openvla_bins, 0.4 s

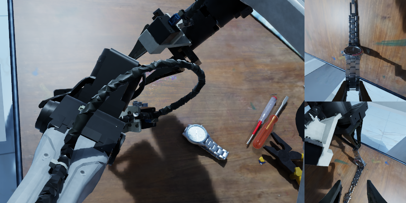R -23 -49 656, -78 61 14, -59 -79 14, 41. L -127 27 651, -30 -6 95, 5 100 8, 20. Camera 698, 28 -44 -85

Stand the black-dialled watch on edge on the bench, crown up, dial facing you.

123 134 126 127 127 123 110 132 128 111 138 123 181 23
